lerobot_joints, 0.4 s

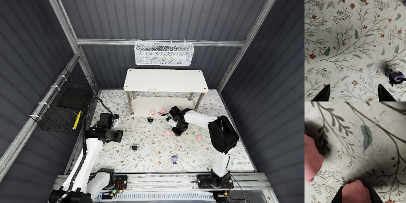R joints 31 111 74 -53 1 -12, 298 -130 17, 0 -1 -100, 67 -74 1, 33. L joints -5 58 50 -57 3 7, 231 278 142, 41 -9 -91, -20 -98 0, 66. Camera -118 70 885, 64 -1 -77, -1 -100 1
{"right_j1.pos": 31.0, "right_j2.pos": 111.3, "right_j3.pos": 73.9, "right_j4.pos": -52.9, "right_j5.pos": 1.3, "right_j6.pos": -11.8, "right_grip.pos": 35, "left_j1.pos": -5.3, "left_j2.pos": 58.0, "left_j3.pos": 50.1, "left_j4.pos": -57.3, "left_j5.pos": 3.0, "left_j6.pos": 6.9, "left_grip.pos": 71}

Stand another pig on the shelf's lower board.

{"right_j1.pos": 31.0, "right_j2.pos": 111.4, "right_j3.pos": 74.0, "right_j4.pos": -52.3, "right_j5.pos": 0.9, "right_j6.pos": -11.6, "right_grip.pos": 28, "left_j1.pos": -5.3, "left_j2.pos": 58.0, "left_j3.pos": 50.1, "left_j4.pos": -57.3, "left_j5.pos": 3.0, "left_j6.pos": 6.9, "left_grip.pos": 71}
